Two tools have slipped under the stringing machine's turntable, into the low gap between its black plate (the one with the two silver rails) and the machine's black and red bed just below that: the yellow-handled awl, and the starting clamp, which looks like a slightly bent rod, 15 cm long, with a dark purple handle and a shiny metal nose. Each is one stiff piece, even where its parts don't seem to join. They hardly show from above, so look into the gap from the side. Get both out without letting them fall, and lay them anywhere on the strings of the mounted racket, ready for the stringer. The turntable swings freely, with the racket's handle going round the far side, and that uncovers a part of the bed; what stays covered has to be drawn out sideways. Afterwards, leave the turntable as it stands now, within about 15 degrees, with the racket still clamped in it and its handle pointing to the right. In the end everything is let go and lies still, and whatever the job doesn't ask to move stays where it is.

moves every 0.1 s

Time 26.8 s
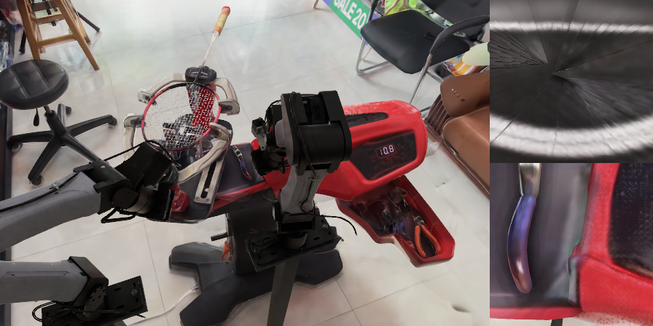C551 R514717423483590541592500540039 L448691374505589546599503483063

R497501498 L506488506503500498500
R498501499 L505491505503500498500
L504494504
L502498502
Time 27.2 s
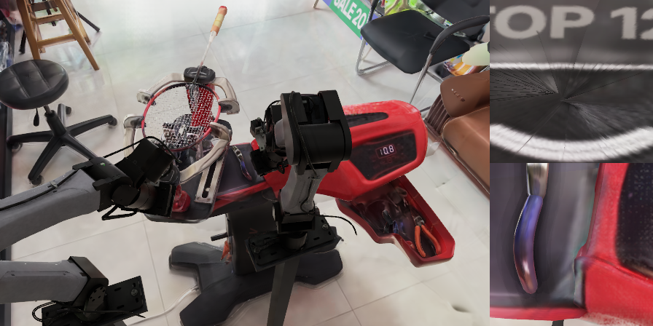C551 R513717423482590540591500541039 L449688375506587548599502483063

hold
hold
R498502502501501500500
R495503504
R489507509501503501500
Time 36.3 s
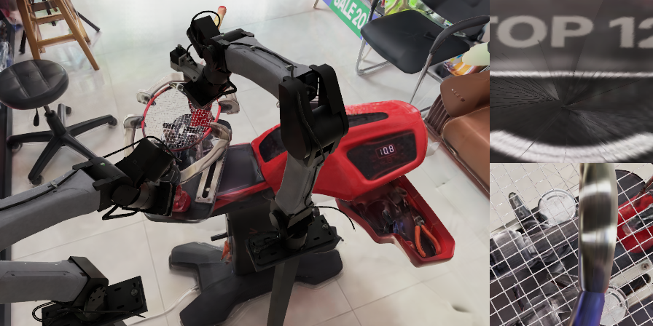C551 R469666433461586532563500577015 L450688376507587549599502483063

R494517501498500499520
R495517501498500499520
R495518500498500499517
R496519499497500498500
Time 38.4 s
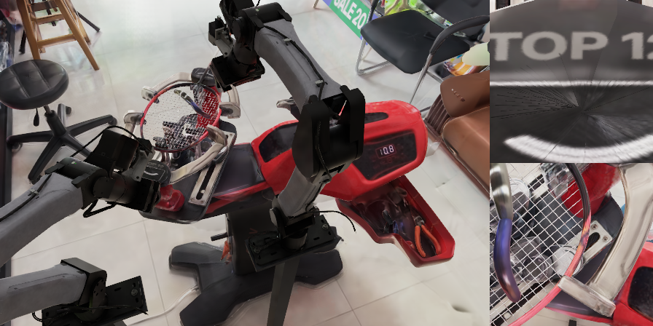C551 R491648430472587541585503552052 L442687378518587547595497468063

R545472488500518497500 L471506509500518504500
R537476488500514497500 L470506511500520505500
R526484488500509497500 L472506512500522505500
R520488489501506497500 L475503514500524504500
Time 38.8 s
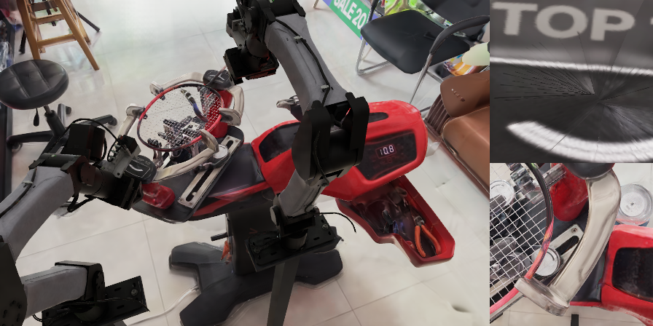C551 R499644429477587543591503542053 L431688382522587544590499457063

R515489490501505497500 L479500515501525502500
R514488492502504498500 L481498516501525501500
R514489492502504498500 L482498517501525501500
R513488493502504498500 L482498517500524500500
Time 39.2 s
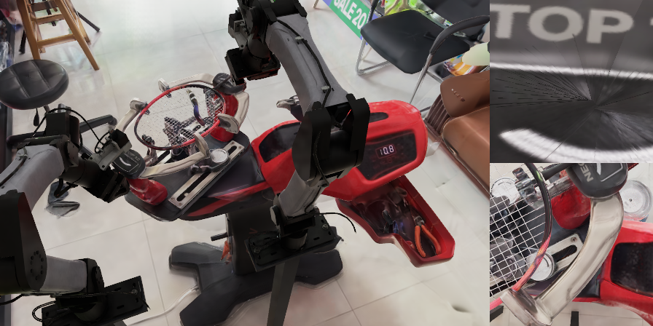C551 R500643428478588543591503541053 L423689388529588539580500440063

R511489494502503498500 L483498518500524500500
R507492496 L483498519500523499500
R504498498 L485498520500523498500
R502502500 L486498520500522497500
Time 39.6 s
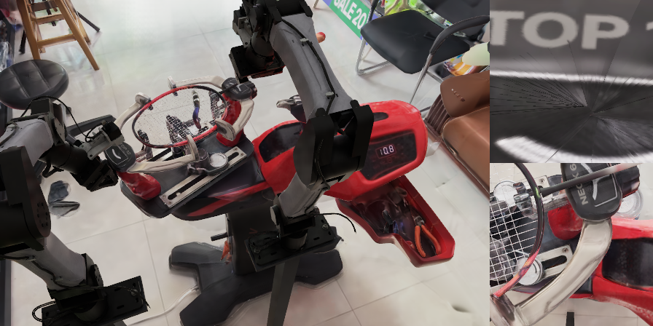C551 R502641427480587545592501539053 L416688395534588532567501426063

L488499520500522497500
L490499518500521497500
L496499510499516496500
L499500507498514495500
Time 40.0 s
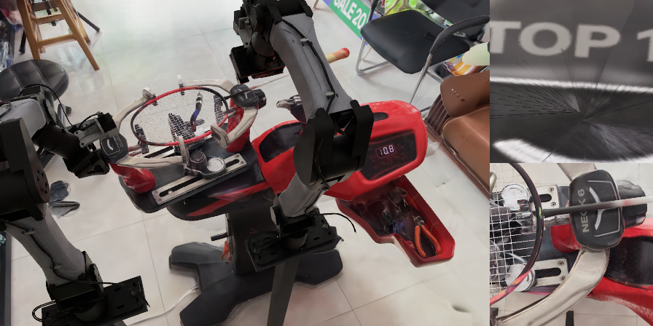C551 R503641427481587545592501538053 L410687404537588530553506416063

L500501504496512494500
L501505500493510494500
L501506498493509494500
L501505497494508495500
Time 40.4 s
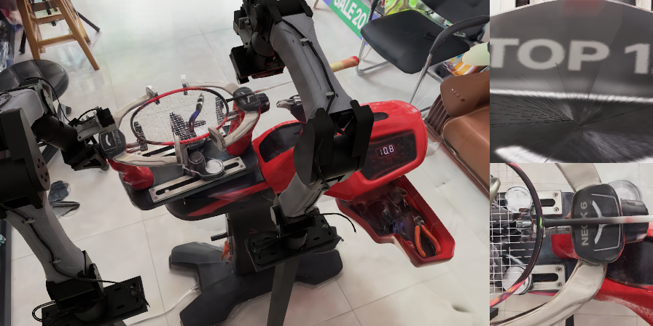C551 R503641427481587545592501538053 L409687408540588527545507411063

L501505497493507495500
L501505495493506494500
L501505496493505494500
L500505497494505495500
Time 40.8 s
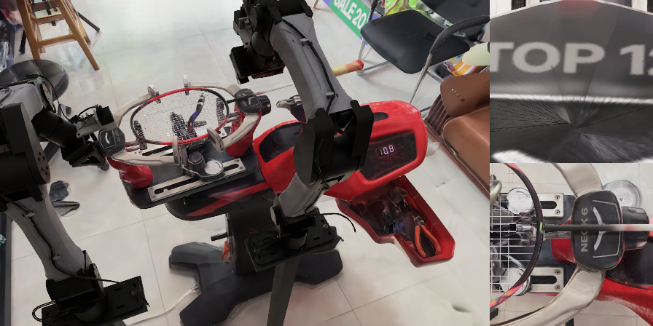C551 R503641427481587545592501538053 L408687410542588524539506408063

L501505496494504495500
L501505495494503495500
L501505494493503495500
L502505492493502495500
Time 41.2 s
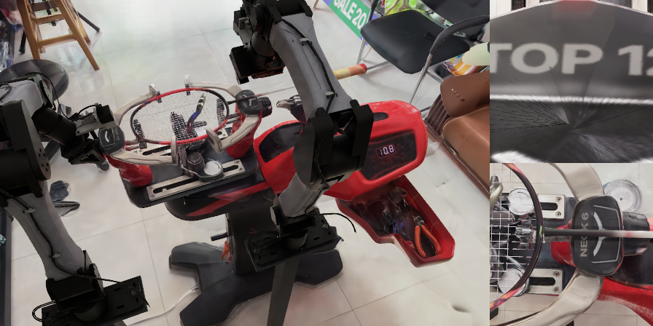C551 R503641427481587545592501538053 L408687412542588523536506407063

L502505491493501495500
L503505490493501495500
L503506490493500495500
L503506490493500495500
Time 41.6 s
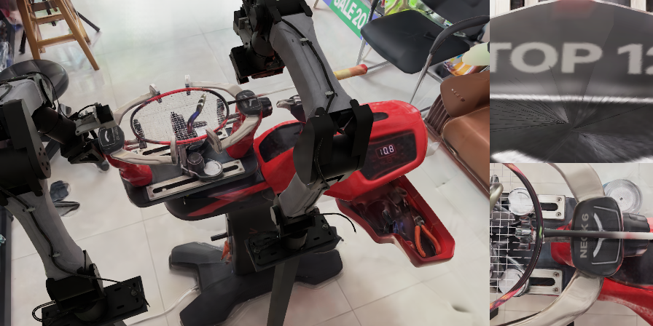C551 R503641427481587545592501538053 L407687412543588522536506407063

L503505490494500495500
L504504491494500495500
L505501492496500496500
L504500495497500498500
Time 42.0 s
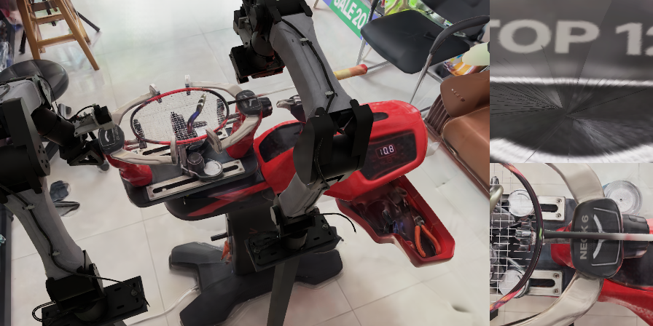C551 R502641427481587545592501538053 L407688411545587519536502407063

L504500495497500498500
L504500495
L504500495
L503501496
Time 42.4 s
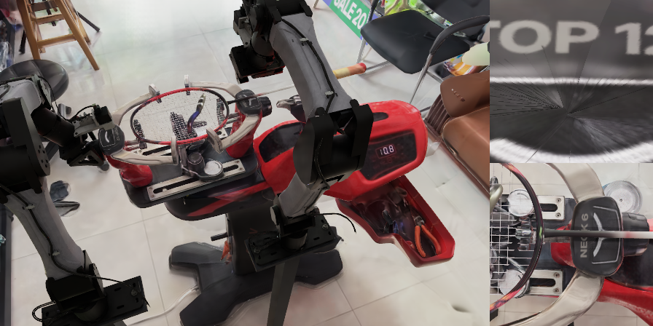C551 R502641427481587545592501538053 L407688410546587518536500407063

L503501497
L502501499
hold
hold
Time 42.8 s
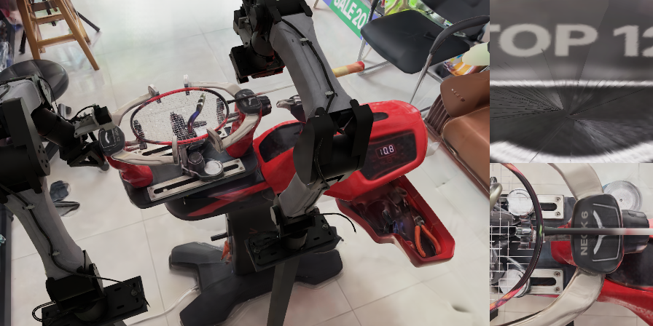C551 R502641427481587545592501538053 L408688409546587517536499407063

hold
L500500500501500500504
L499500500
L496495499501500501511
L493491499501500502509
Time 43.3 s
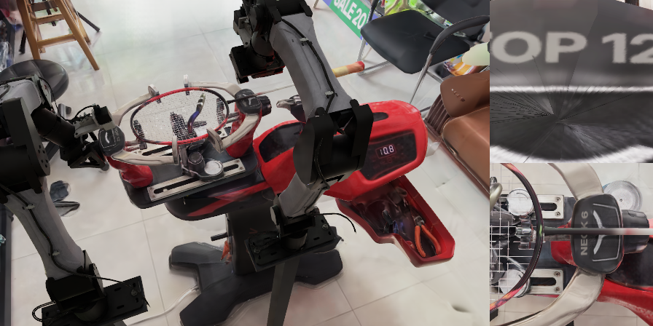C551 R502641427481587545592501538053 L409688408548586516536497407073

L488481498501500502510
L482470498503500503506
L485461492504497506500
L492459484504495508500
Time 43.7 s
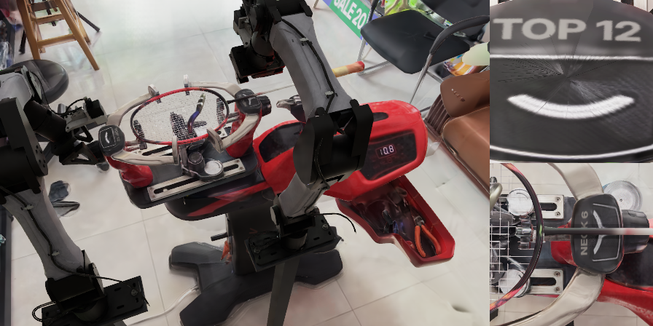C551 R502641427481587545592501538053 L406681407548586516537497407080

L509459474507490512495
L519459467510485517495
L529473462511479519491
L532485471515476520494
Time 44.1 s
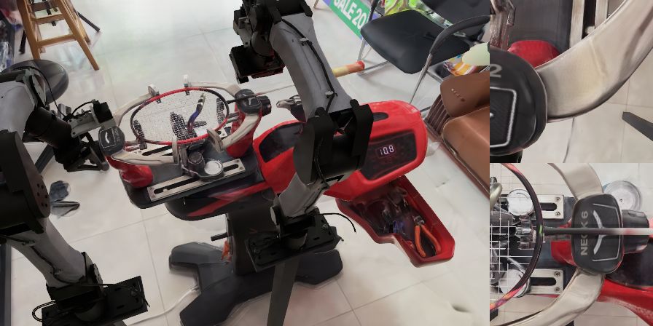C551 R502641427481587545592501538053 L417671392538590523546503411072

L527502478518470517491
L522511485521466514494
L517519495524462509491
L515521504527460505493
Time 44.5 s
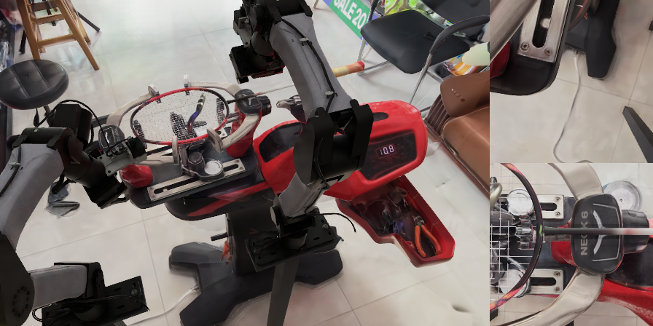C551 R502641427481587545592501538053 L431681375522592534560514421061

L514523513528459499490
L515523519530457494493
L518519527533456490490
L521514531535456486493
